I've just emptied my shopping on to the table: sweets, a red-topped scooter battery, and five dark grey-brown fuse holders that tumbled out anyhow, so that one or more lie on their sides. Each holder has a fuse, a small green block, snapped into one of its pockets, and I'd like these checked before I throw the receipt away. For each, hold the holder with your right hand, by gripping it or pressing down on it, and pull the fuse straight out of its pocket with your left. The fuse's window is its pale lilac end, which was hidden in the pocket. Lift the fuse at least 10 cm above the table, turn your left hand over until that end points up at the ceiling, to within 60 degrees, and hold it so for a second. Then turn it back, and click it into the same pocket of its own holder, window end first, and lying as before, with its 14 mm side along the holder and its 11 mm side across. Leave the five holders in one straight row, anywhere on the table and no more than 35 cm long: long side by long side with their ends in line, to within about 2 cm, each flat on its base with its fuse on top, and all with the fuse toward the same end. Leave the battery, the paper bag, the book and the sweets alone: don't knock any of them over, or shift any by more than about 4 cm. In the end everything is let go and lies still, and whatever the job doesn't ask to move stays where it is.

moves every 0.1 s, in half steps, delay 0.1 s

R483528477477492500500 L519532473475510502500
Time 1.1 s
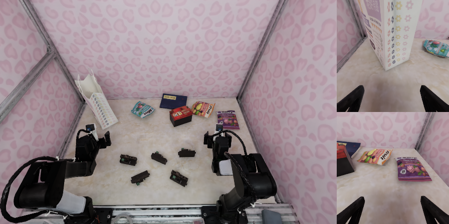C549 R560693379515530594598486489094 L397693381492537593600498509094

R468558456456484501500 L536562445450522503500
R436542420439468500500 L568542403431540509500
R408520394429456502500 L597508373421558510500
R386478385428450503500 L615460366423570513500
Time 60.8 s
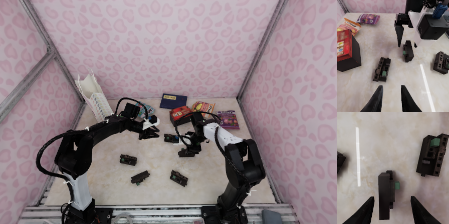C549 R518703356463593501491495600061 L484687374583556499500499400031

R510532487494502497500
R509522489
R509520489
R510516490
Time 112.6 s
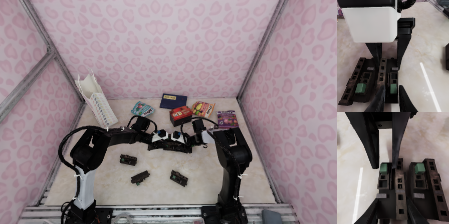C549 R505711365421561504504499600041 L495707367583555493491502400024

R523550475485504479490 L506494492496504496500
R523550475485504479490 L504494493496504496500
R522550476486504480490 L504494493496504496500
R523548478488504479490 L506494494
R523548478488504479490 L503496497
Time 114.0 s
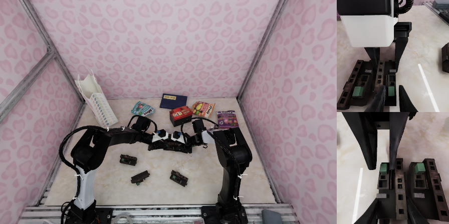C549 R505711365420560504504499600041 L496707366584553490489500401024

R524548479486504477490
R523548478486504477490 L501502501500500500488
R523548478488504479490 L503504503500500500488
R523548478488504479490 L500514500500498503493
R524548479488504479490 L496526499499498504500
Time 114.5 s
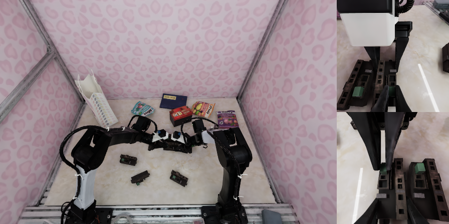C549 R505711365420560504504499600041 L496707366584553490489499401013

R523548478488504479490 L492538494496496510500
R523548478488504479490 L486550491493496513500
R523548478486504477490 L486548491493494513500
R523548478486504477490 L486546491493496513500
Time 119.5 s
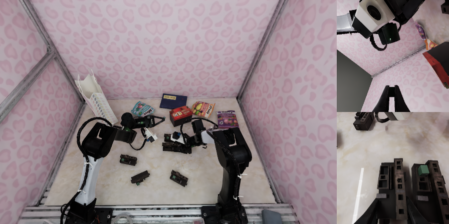C549 R504711365420560502503499600041 L492679390598487512502577564010

R526548483486506477490 L489476511511494495491
R526548483486506477490 L490480510510494496491
R526548483486506477490 L494482508507496496491
R526548483486506477490 L497490506
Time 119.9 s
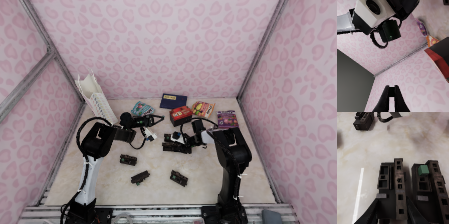C549 R504711365420560502503499600041 L490676391598484513503574568010

R526548483486506477490 L500492503
R526546483486506477490 L500498503
R526546483486506477490
R526548483486506477490
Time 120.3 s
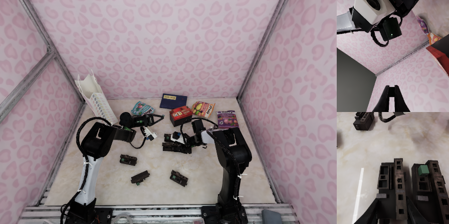C549 R504711365420560502503499600041 L490676391598484513503573568010

R526548483486506477490
R526548483486506477490
R526548483486506477490
R526548483486506477490
R526546483486506477490 L501512501476502504491
R526548483486506477490 L503524503453504506491
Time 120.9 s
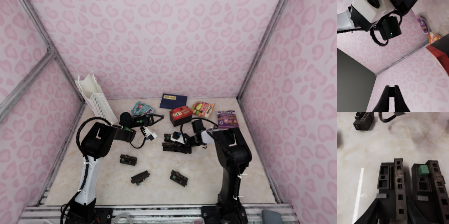C549 R504711365420560502503499600041 L490676392598484514503576565010

R526548483486506477490 L503538497414506511491
R526546483486506477490 L503546489382508514491
R526546483486506477490 L499544473364506515491
R526546483486506477490 L496530462358504515491
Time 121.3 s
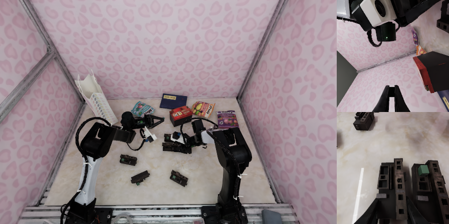C549 R504711365420560502503499600041 L490684391598499517498598518010

R526546483486506477490 L492526449358502515491
R526548483486506477490 L488530439357502516491
R526546483488506479490 L486540425354498516491
R526548483486506477490 L483544413351496516491
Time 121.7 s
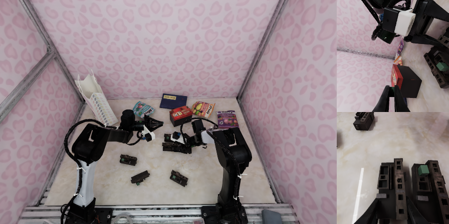C549 R504711365420560502503499600041 L488687387598515516492592461010

R526548483486506477490 L480538405356494515491
R526548483486506477490 L482528404361490515491
R526546483486506477490 L506526408384490512491
R526548483486506477490 L532524413401490510491
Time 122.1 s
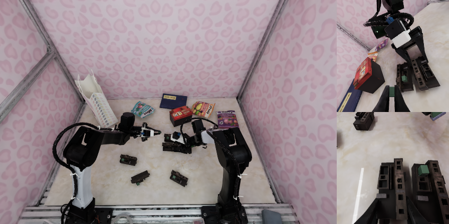C549 R504711365420560502503499600041 L485693377595530508493548412010

R526548483486506477490 L556534426435496505491
R526546483486506477490 L566540442460502502491
R526546483488506479490 L547536463482504498491
R526548483486506477490 L527542476490504498491
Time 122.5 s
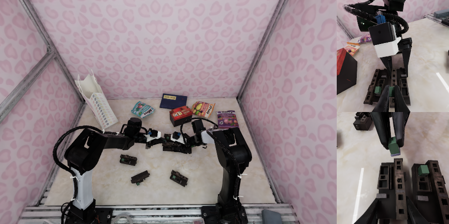C549 R504711365420560502503499600041 L495701368594534500493521403010

R527548482486506477490 L510532482496504499491
R526546483486506477490 L504520485499506499491
R526548483486506477490 L503508483500506497491
R526548483486506477490 L502506484500506497491
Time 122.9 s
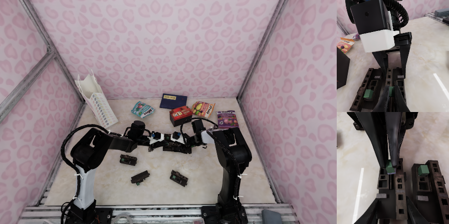C549 R504711365420560502503499600041 L496704368594535501494520402010

R526546483486506477490 L502504484500506497491
R526548483486506477490 L500504483500508497491
R526548483486506477490 L500506483500508497491
R526548483486506477490 L500506483500508497491
R526546483486506477490 L500504483500508497491
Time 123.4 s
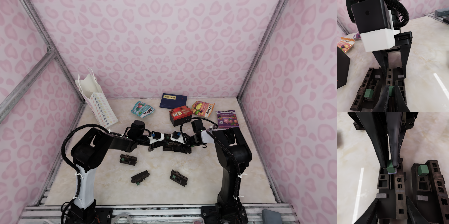C549 R504711365420560502503499600041 L496704368594535501494520402010

R526546483486506477490 L500502483500508497491
R526546483486506477490 L502498487500506497491
R526548483486506477490 L503496492
R526546483486506477490 L503498494
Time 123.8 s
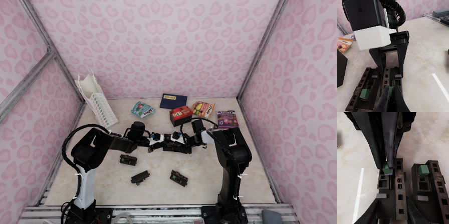C549 R504711365420560502503499600041 L496704367594534499492519402010

R526548483486506477490 L501498496
R526546483486506477490
R526548483486506477490
R526548483486506477490
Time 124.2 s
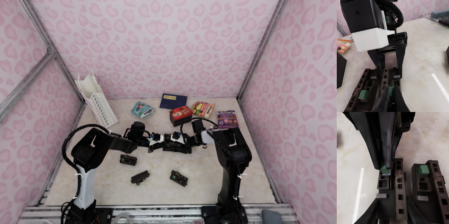C549 R504711365420560502503499600041 L496704366594534498491519402010

R526548483486506477490
R526546483486506477490
R526546483486506477490 L499504499
R526546483486506477490 L497510497
R526546483486506477490 L493516496
R526548483486506477490 L490520496497500503491
R526548483486506477490 L485522493496500504491
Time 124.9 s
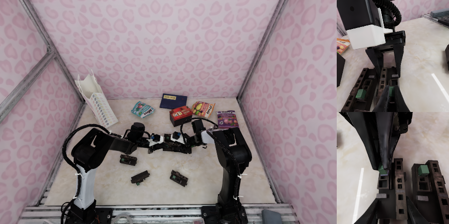C549 R504711365420560502503499600041 L496706365594534498491519402010

R526546483486506477490 L479524490491498506491
R526546483486506477490 L476530481486498511491
R526546483486506477490 L474536473477498517491
R526546483486506477490 L471542470470498524491
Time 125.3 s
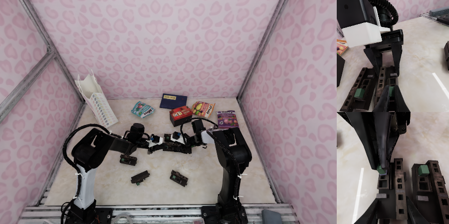C549 R504711365420560502502499600041 L495706364594534498490522403010

R526548483486508477490 L469546466463496531491
R526546483486508477490 L471548467457496536491
R527546485486510477490 L472548468454494542491
R528548486486510477490 L471550470453494543491
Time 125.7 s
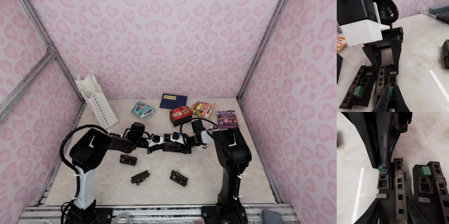C549 R504711364420560502501499600041 L494706364592540496488516402010

R530548485486510477490 L468552470454492545491
R530548485486510477490 L469556474457492545491
R530548485486510477490 L471558478461490543491
R529548483485510476490 L476560484467490538491
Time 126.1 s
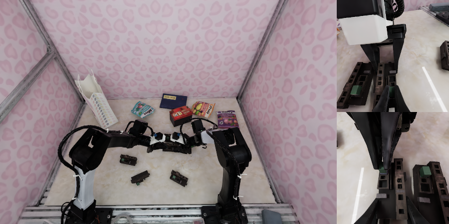C549 R504711364420560502501499600041 L495707365587548491487505401010

R530548485485510476490 L479564490473490532491
R530548485485510476490 L476574487473490532491
R530548485486510477490 L475586483474488534491
R530546485486510477490 L475578483475490532491
